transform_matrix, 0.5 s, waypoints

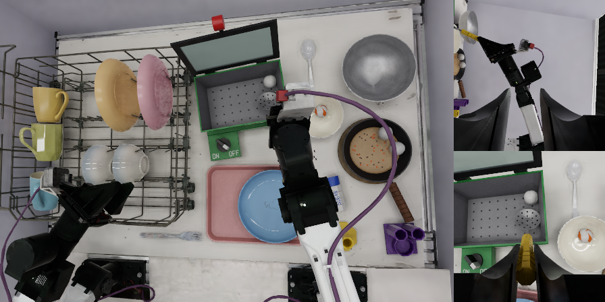R 421 -196 209, 84 17 -52, 10 -98 -16, 16. L 269 112 339, 80 -60 2, 7 12 99, 33. Camera 288 -206 876, 8 19 -98, 0 -98 -19
right matrix: 0.538 0.098 0.837 0.421 -0.080 -0.983 0.166 -0.196 0.839 -0.157 -0.521 0.209; gripper: 0.016
left matrix: 0.597 0.074 0.799 0.269 0.789 0.123 -0.601 0.112 -0.143 0.990 0.016 0.339; gripper: 0.033

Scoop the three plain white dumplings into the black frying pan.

right matrix: 0.535 0.093 0.840 0.420 -0.101 -0.980 0.174 -0.194 0.839 -0.178 -0.515 0.204; gripper: 0.000
left matrix: 0.597 0.073 0.799 0.269 0.789 0.124 -0.602 0.112 -0.142 0.990 0.017 0.339
